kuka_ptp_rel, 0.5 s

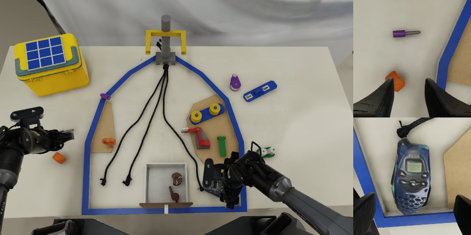R joints 34 76 -34 2 54 -43, 141 -183 83, -1 -1 -100, 97 -23 -1, 79. L joints 13 73 -45 0 48 1, 261 352 151, 35 7 -93, 21 -98 0, 30. Camera 9 14 857, 42 -5 -90, -2 -100 5

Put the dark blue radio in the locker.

R: PTP_REL {A1 -0.16, A2 -0.26, A3 0.27, A4 0.48, A5 -0.17, A6 -0.61}
R: GRIP(80.1)
